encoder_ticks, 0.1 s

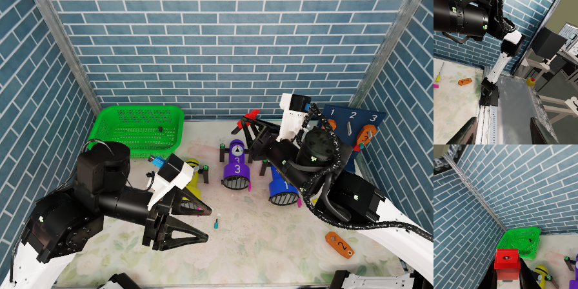R joints 53 71 85 -15 21 32, 281 -29 482, 84 54 -2, 45 -71 -54, 23. L joints -36 58 90 -59 62 0, 66 70 452, -18 -96 -22, -92 9 39, 56. Camera -106 45 886, 63 0 -78, -1 -100 0
2654,2857,3020,1879,2281,2416,23,1644,2710,3075,1379,2754,2049,56

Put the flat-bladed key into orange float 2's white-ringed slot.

2631,2767,2924,1927,2139,2414,0,1641,2740,3034,1422,2768,2081,56
